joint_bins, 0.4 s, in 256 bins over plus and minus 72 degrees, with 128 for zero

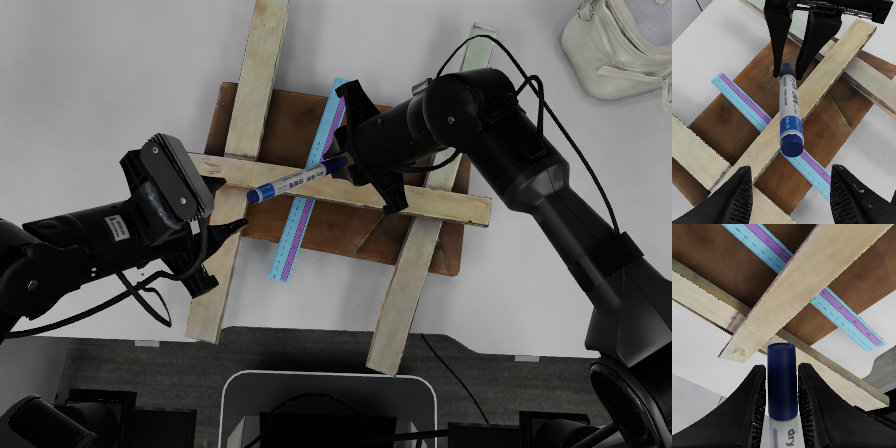R joints 32 108 -89 27 61 83, 323 -4 205, 4 50 -86, -87 -40 -28, 16. L joints -28 65 -56 -21 46 42, 246 109 284, 42 -54 -73, -84 -53 -9, 41. Camera 102 -9 859, 22 1 -98, 4 -100 0

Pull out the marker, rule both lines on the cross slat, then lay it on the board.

128 128 128 128 128 128 0 120 139 129 131 114 123 88
